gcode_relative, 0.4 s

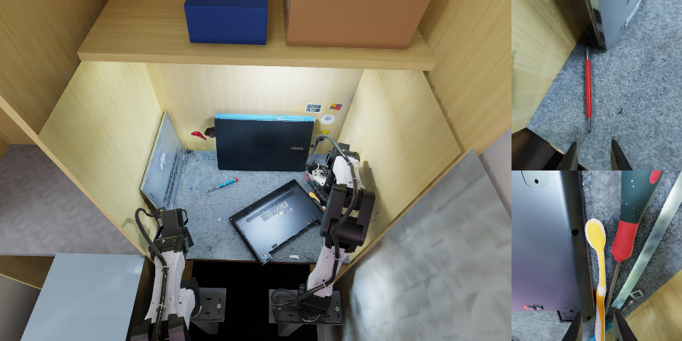R 345 -264 58, -2 1 -100, 52 -85 -2, 25. L 187 255 49, 39 29 -87, 52 -86 -6, 26. Camera -146 -5 973, 56 -1 -83, 2 -100 2

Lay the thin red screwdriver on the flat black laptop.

T1 G91 G1 X-0.3 Y0.5 Z0.1 A0.1 B0.2 C-0.2 S24.6
T2 G91 G1 X0.0 Y-0.2 Z0.6 A0.2 B0.1 C0.1 S25.7
